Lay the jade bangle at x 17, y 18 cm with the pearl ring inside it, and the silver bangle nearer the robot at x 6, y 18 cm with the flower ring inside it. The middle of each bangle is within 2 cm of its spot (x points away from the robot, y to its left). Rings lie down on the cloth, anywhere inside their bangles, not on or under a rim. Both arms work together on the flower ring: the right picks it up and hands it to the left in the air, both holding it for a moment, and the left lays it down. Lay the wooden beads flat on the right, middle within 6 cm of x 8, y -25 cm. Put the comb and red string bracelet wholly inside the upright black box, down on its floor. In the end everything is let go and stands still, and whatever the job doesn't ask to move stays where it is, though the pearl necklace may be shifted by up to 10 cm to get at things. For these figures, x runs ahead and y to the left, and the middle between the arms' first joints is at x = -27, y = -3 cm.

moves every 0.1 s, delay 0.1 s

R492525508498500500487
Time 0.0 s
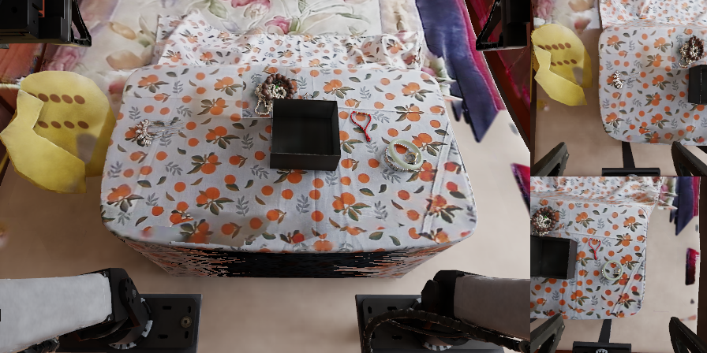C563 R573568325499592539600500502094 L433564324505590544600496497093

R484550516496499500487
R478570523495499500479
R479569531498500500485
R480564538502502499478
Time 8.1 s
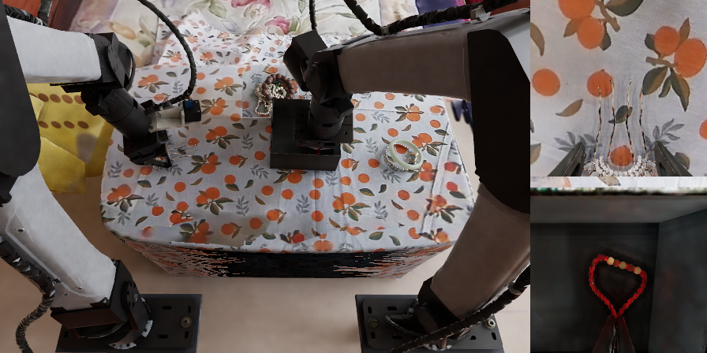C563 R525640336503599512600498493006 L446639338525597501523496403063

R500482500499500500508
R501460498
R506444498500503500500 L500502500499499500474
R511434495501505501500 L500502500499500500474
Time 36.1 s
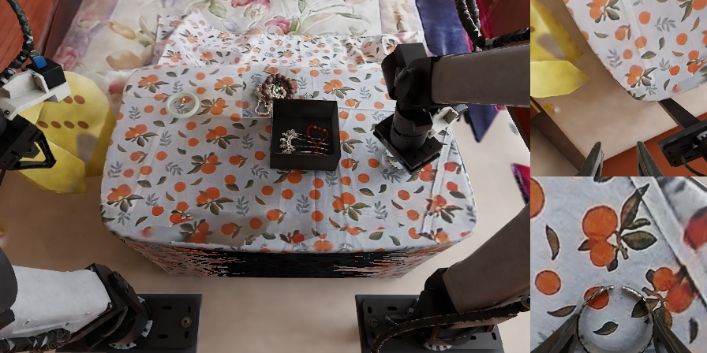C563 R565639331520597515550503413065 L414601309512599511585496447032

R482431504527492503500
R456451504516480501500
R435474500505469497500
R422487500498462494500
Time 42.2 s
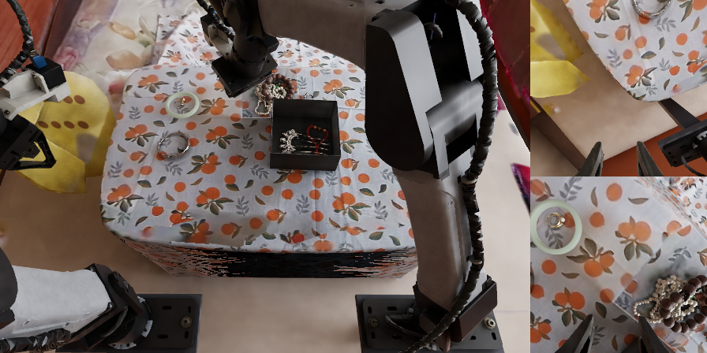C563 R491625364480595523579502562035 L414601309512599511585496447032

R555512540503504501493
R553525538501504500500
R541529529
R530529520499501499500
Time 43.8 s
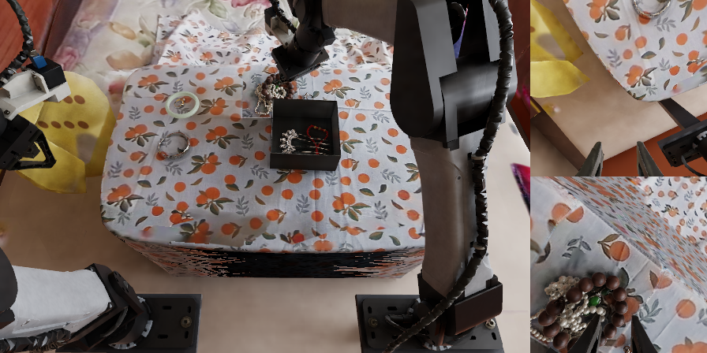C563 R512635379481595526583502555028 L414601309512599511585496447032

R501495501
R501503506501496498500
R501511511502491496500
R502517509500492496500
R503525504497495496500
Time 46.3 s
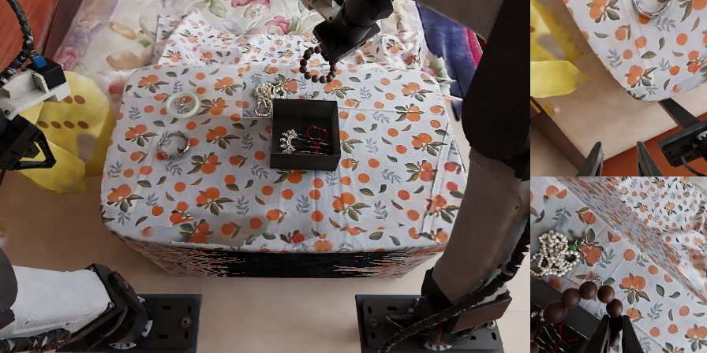C563 R536615369491595531583490556014 L414601309512599511585496447032

R560521460500503490500
R556526468503503491500
R553527475506502491500
R552525480508502491500
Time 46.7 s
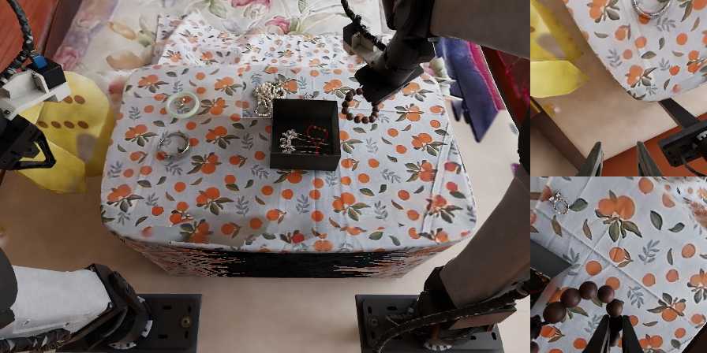C563 R556629353502598521584487552014 L414601309512599511585496447032

R541515489510501492500
R531506496510500493500
R516493506511499495500
R507486509510498497500
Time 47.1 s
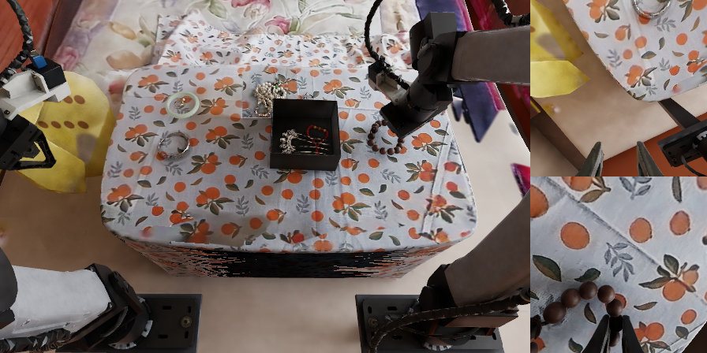C563 R568638347508597522584481550014 L414601309512599511585496447032

R502484508508499498500
R501485505507499499500
R501486503506500499500
R501487502505500499500
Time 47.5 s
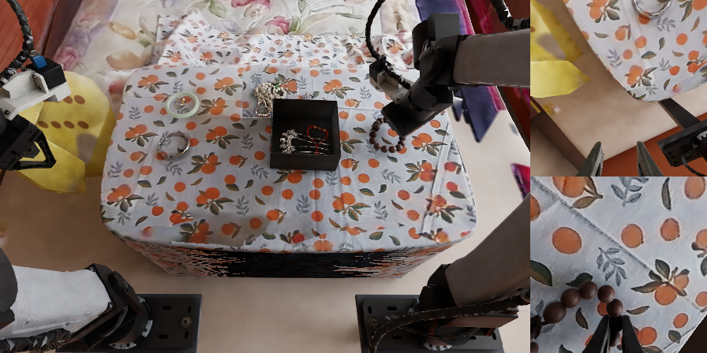C563 R568637348509596526583479551014 L414601309512599511585496447032

R501489502504500499500
R501494501
hold
R500501498
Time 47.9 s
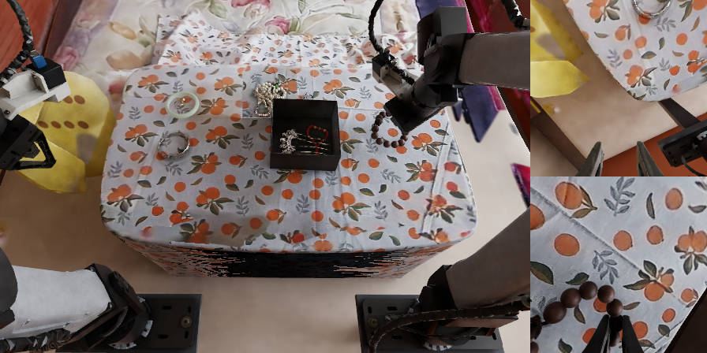C563 R569634349510595530583476550014 L414601309512599511585496447032

hold
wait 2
R500508503498500501500
R500515505496500501500
R500521503494500501500
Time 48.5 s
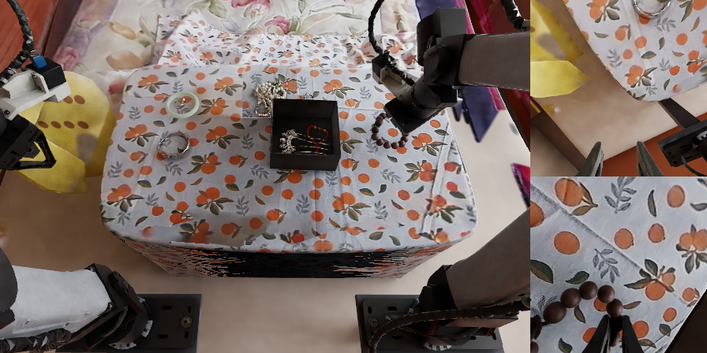C563 R569635349510595529583476550014 L414601309512599511585496447032

R500524501493500500500
R500517502495500500500
R500509504
R500505505
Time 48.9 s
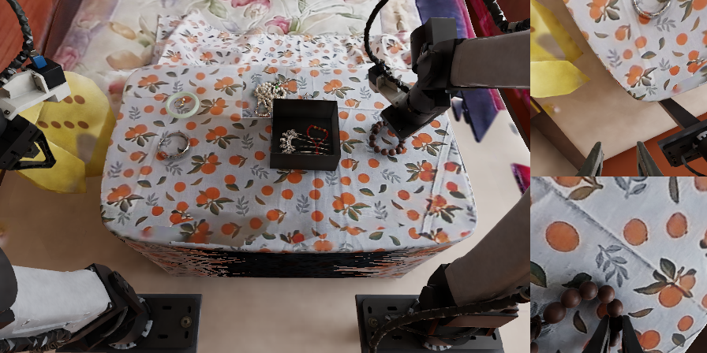C563 R569640348510597524583479551014 L414601309512599511585496447032

R500504505
R500504506499500501514
R500504506499500501513
R500485504505500500509
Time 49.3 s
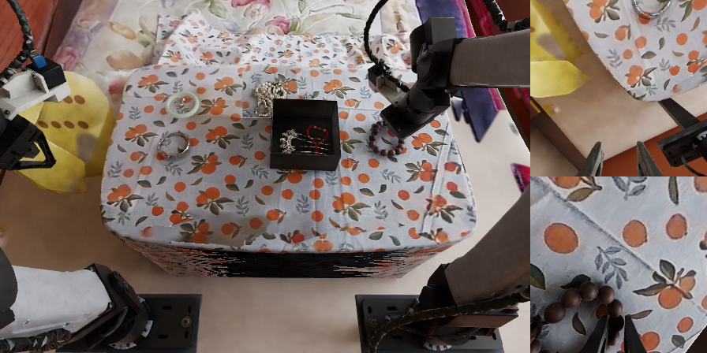C563 R569640349510597524583479551025 L414601309512599511585496447032

R500465500511500500500
R495448502515499500500
R491437506517497500500
R472457519505491500500
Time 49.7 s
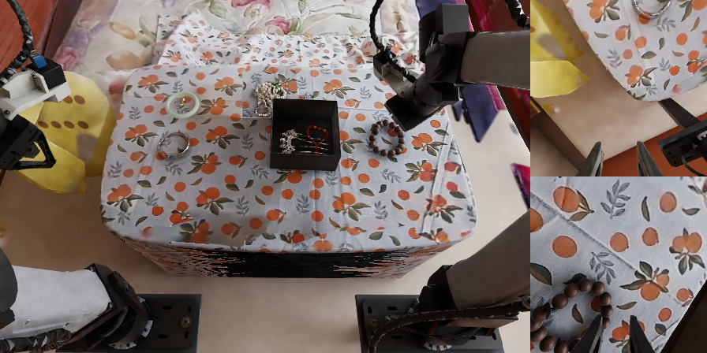C563 R569627351510592537583472548025 L414601309512599511585496447032

R454479530492485499500
R440495538484480498500
R438508532478479498500
R439519517474479497500
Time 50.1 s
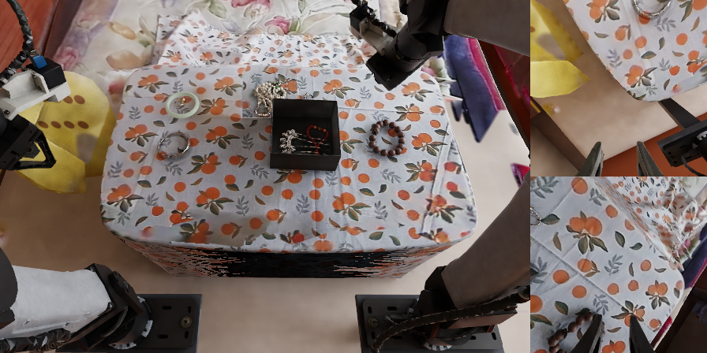C563 R553620369505594535573473563025 L414601309512599511585496447032

R438524509473478497500
R436534496472477497500
R436541485471476497500
R450539476474480497500
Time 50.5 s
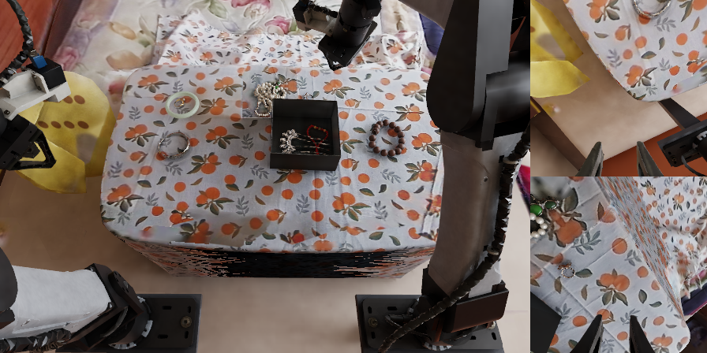C563 R532627379502598518556484582025 L414601309512599511585496447032

R465533472478485497500
R484519473484491498500
R494508479489496499500
R499503484492498500500
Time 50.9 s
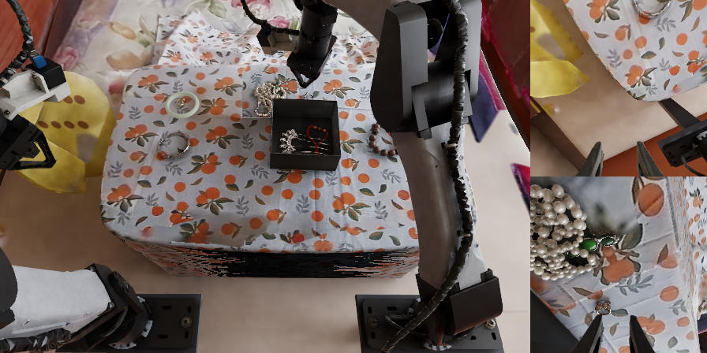C563 R523634375503600505545494589025 L414601309512599511585496447032

R499503488494499500500
R499503489494499500500
R499504489494499500500
R499504491495499500500
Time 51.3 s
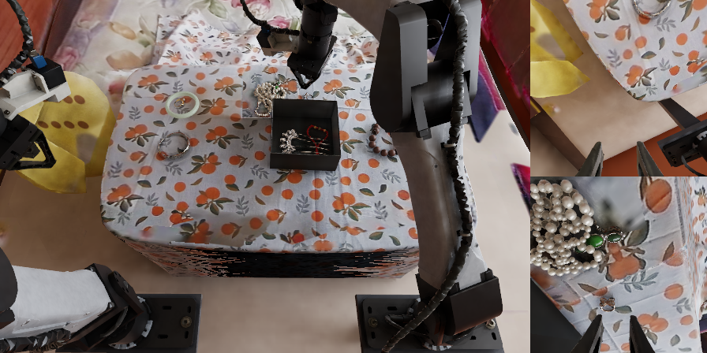C563 R523634374503600503544496590025 L414601309512599511585496447032

R499505493496499500500
R500503496
R500501498
hold
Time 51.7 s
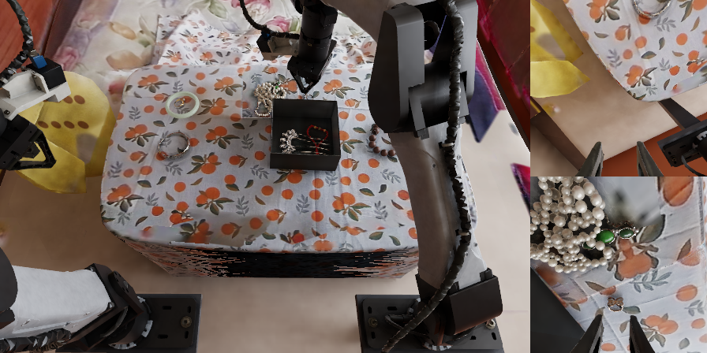C563 R523635372503600499544500590025 L414601309512599511585496447032

hold
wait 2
R499505502500500500508 L525505505501496489500
R499510503500500500508 L550511509501492478500
R499516504499500499505 L571516513501488468500
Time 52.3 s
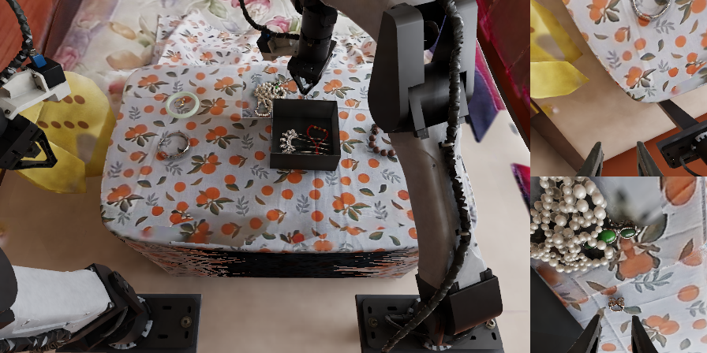C563 R523635372503600498544500590033 L418603310517598511586491449032

R499520503498500499500 L582516515501485463500
R499519503 L582513518502483461505
R500516502498500499500 L582510520502481460505
R500509503 L581507522503481460506
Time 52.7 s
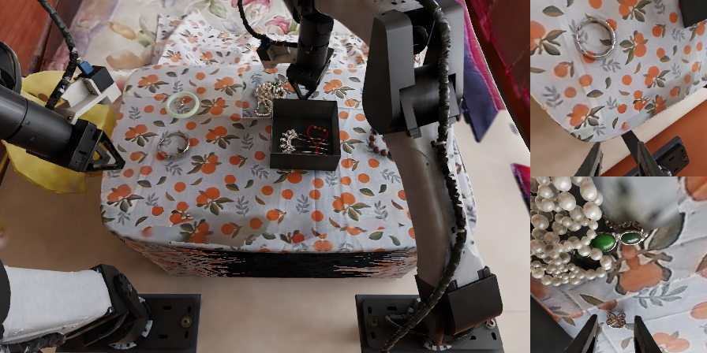C563 R523641372504600495544503590033 L442612312549586512582459460036

R499505503 L581505525504480460500
R500503502 L580503527505480460500
R500503501 L578501530505480459500
R500503501 L562495531506483465500
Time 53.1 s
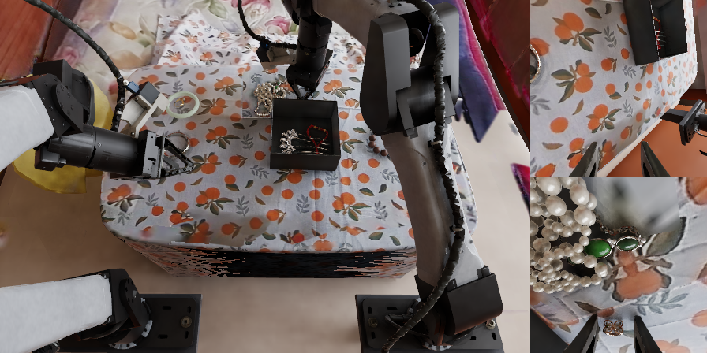C563 R523642373504600496544502590033 L468621313573565521568431475039

R500503500 L546489532507485471500
R500503500 L526481530509489480500
R501503500 L513479524509493487500
R501503500500500500478 L506481518507497492500
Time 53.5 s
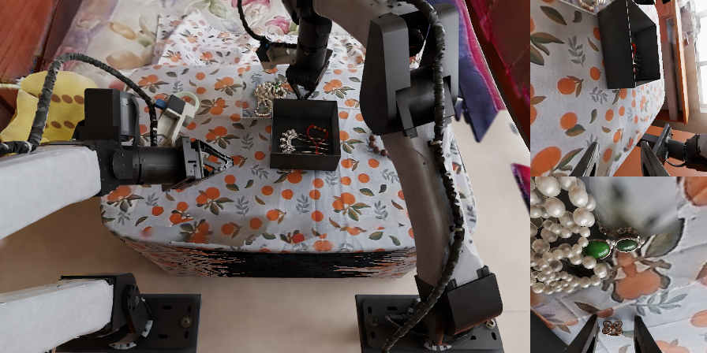C563 R523642373504600496544502590033 L479622318582548532555418483039

R501503500500500500478 L504487510506499496500
R500503499500500500488 L503491505504500497500
R500503499 L503493504504501498500
R501483498503500501500 L503495502503501499500
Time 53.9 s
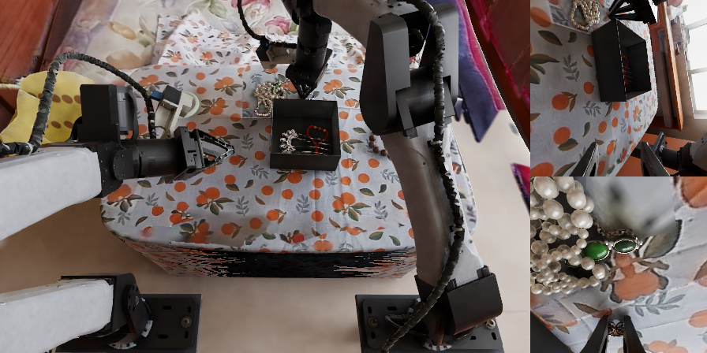C563 R523642373504600496544502590016 L480620320583544535552417481039

R501462497507500502500 L502497500
R500443497510500504506 L501498499
R498424501515500505500
R490419496512508509500
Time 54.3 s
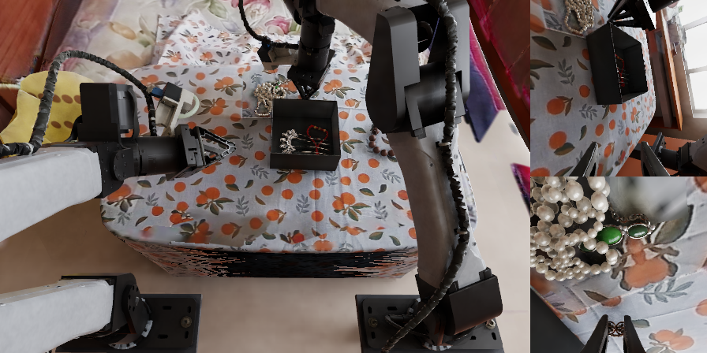C563 R523636371503600498543500590016 L480619321583543535552417479039

R483426484505517511500
R474445467494527514500 L500502499
R467458454486533516500
R463464448483537517500
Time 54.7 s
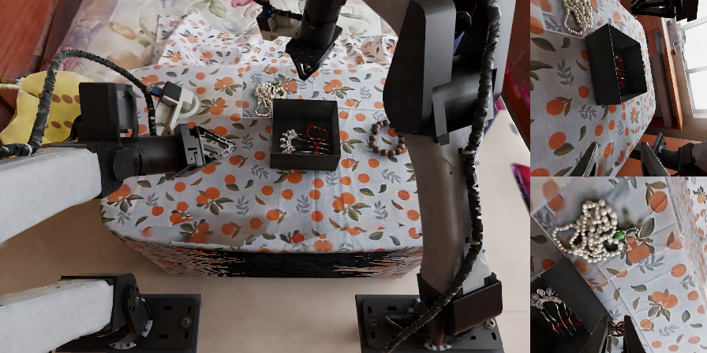C563 R518622365493600498559506580016 L480619321583543535552417479039

R463465445482539518500
R464469446482541518500
R463474450482541519500
R461483455483542520500
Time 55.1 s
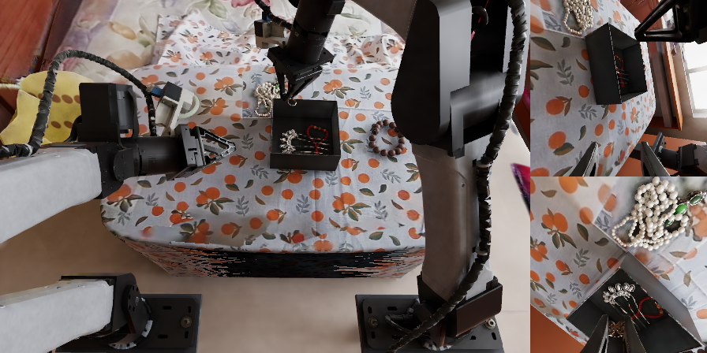C563 R508619346477595481581529550016 L481619321583543535552417479039

R458489460485542520500
R456494463486542521500
R454495468487542521500
R459490480491535520500
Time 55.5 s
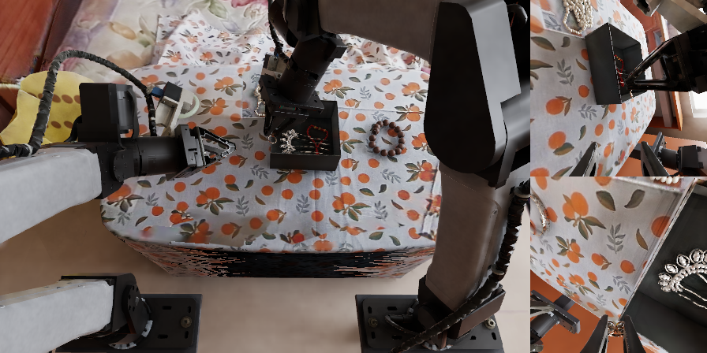C563 R498625328458587474589545507016 L481619321583543535552417479039

R464485492495529518500
R473479506501519514500
R480477510504512511500
R486476511505506508500
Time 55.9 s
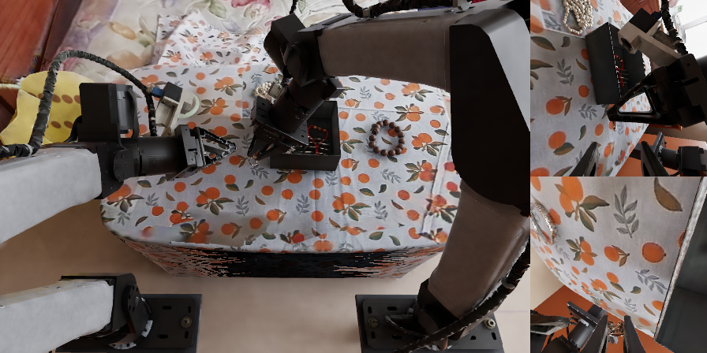C563 R491627324445580478583553483016 L481619321583543535552417479039

R490478507505503506500
R492479504505502505500
R493479504505501505500
R494481504505501505500
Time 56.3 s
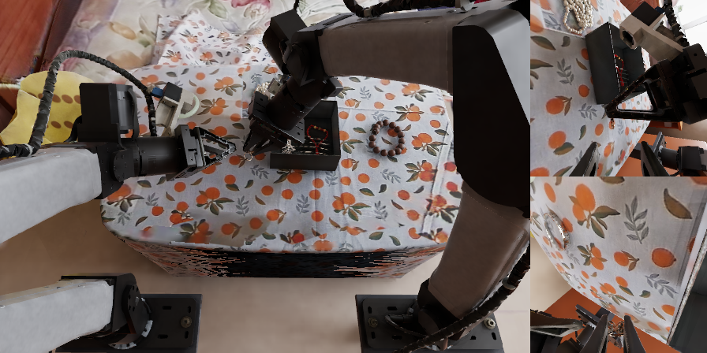C563 R490624325442579481581555482016 L481619320583543535552417479039

R497489502503500503500
R499497501
hold
R500502499
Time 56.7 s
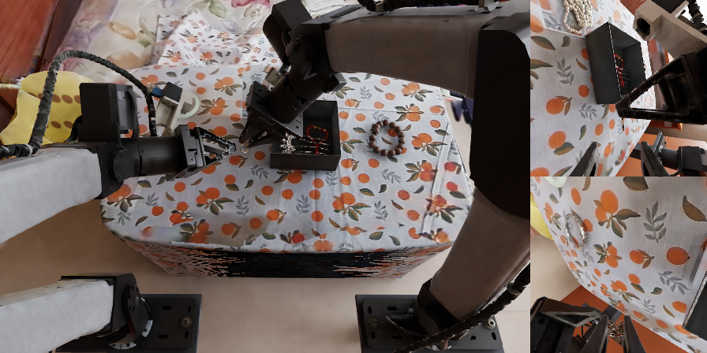C563 R489620326439578484579558484016 L480619321583543535552417479039

R500502499
R500502500
R501502500
R501502500
R501502500
R501502500
R501502500
R501502500
R501502500 L508497506500504500500
R501502500 L516494511500507500500
L518498510499507500500
L514499509499506500500
L507500506
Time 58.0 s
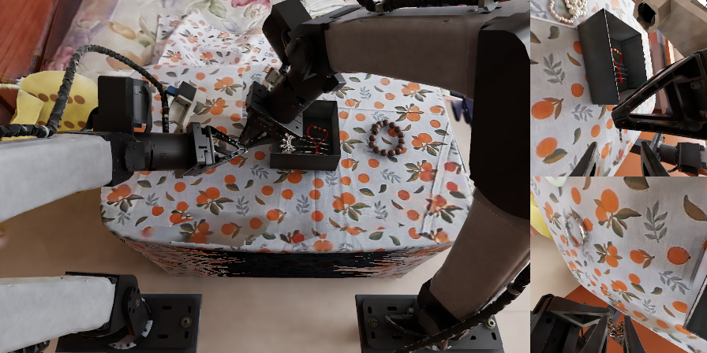C563 R489620326439578484579559484016 L485621321585545526551416480039

L503497507
L501492507503500499500
L501491508504500499500
L501491508504500499500
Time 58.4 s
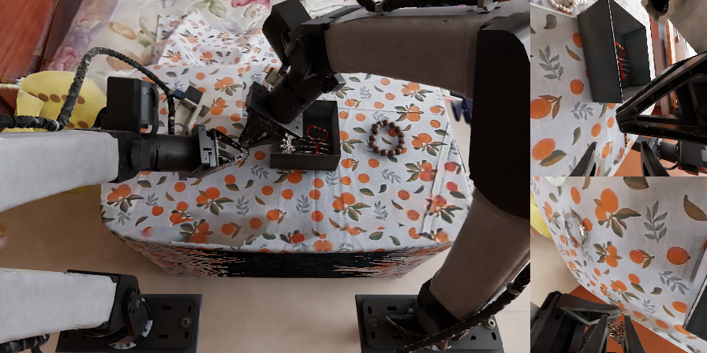C563 R489621326440578483580558484016 L486623321585546524551416481039

L501491507503500499500
L500493506503500499461
L500496503501500499461
L500498500501500499484
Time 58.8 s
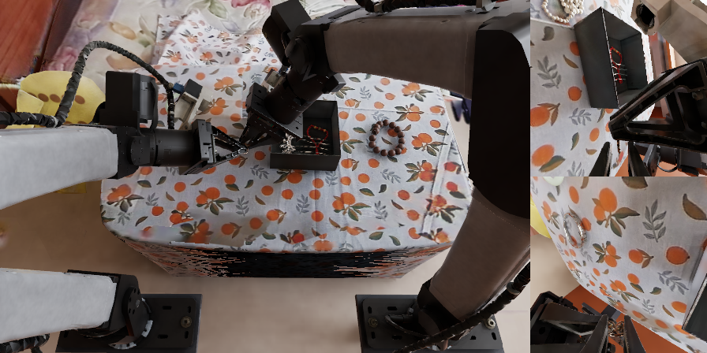C563 R489621326440578483580558484016 L486621322585545526551416479001

L501498500
L501498500
hold
hold
L501498500
hold
L501498499
L501498499
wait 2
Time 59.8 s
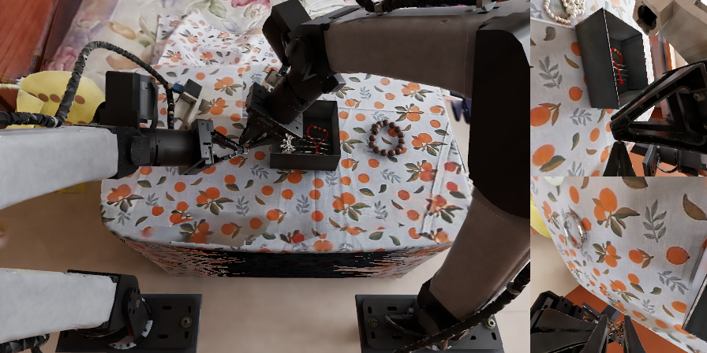C563 R489621326440578483580558484016 L486621322585545526551416480001

L501498499
L501498499
hold
hold
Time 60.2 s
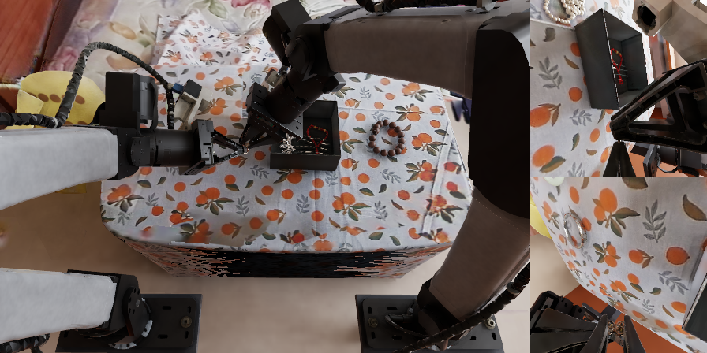C563 R489621326440578483580558484016 L486621323585545526551416479001

R500500500500500500514
R500500500500500500514
R504496503500500500509
R507491506 L497506499496498503500
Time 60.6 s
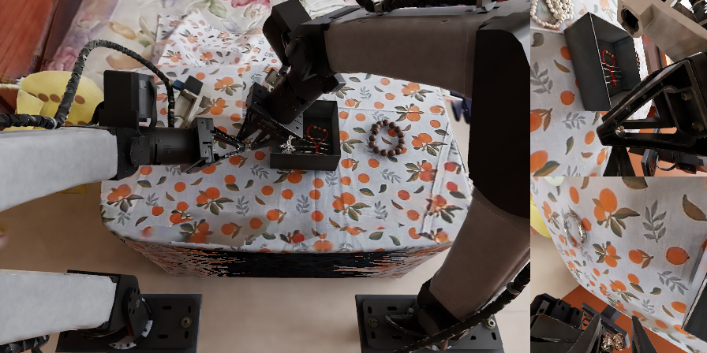C563 R489621326440578483580558484028 L487619323588541525547416474001

R510487508 L491505498495497504500
R512483511 L485502496496497504500
R535483504504499494512 L466507507495493507500
R557484496506499487512 L449512519494488510500
